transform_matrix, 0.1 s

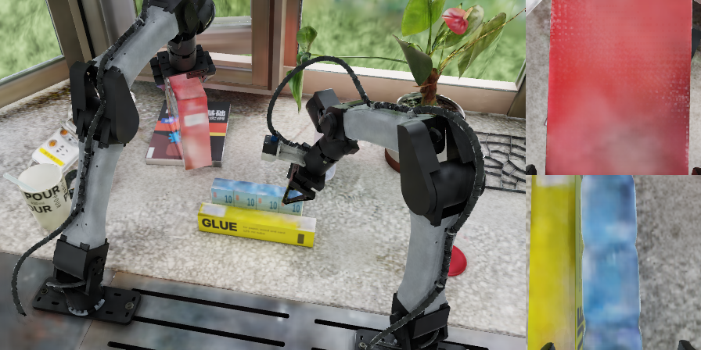R 290 -44 104, 0 52 -85, 100 0 1, 74. L 475 240 219, 39 20 -90, 51 -86 3, 93. Camera -448 -105 833, 72 12 -68, 18 -98 2
right matrix: -0.005 1.000 0.004 0.290 0.854 0.002 0.521 -0.044 0.521 0.006 -0.854 0.104; gripper: 0.074
left matrix: 0.769 0.506 0.391 0.475 0.466 -0.862 0.198 0.240 0.437 0.030 -0.899 0.219; gripper: 0.093

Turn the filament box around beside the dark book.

right matrix: 0.117 0.989 0.092 0.278 0.852 -0.148 0.502 -0.078 0.510 0.020 -0.860 0.142; gripper: 0.093
left matrix: 0.806 0.484 0.341 0.482 0.447 -0.875 0.186 0.241 0.388 0.003 -0.922 0.199
